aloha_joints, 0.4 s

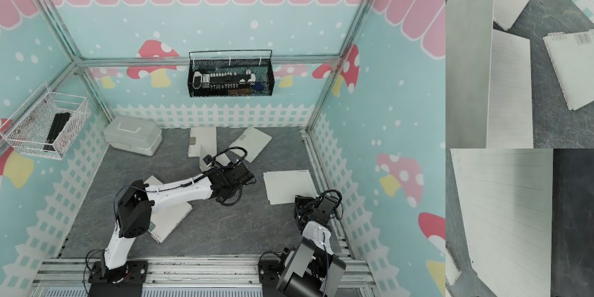R joints -35 62 15 -1 -26 65, 254 -394 57, 75 1 -66, -66 0 -75, 45. L joints -62 122 102 -41 -46 -91, 345 -82 150, 79 4 -61, 43 -75 50, 75. Camera -130 -79 882, 64 1 -77, 0 -100 -1
[-1.088, 2.134, 1.789, -0.711, -0.803, -1.593, 0.79, -0.619, 1.078, 0.269, -0.018, -0.461, 1.131, 0.47]

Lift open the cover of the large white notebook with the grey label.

[-1.072, 2.370, 2.147, -0.699, -0.791, -1.577, 0.79, -0.587, 1.047, 0.279, -0.058, -0.466, 1.118, 0.63]
